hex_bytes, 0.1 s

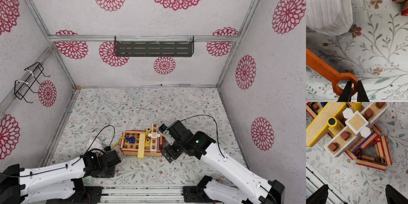R 74 718 302, -30 90 32, 72 0 69, 91. L -246 859 231, 0 98 18, 100 0 -1, 10. Camera 890, -1 77 63, 100 1 0

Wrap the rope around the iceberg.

8008008008008008000107FF7F98078057F0805F37
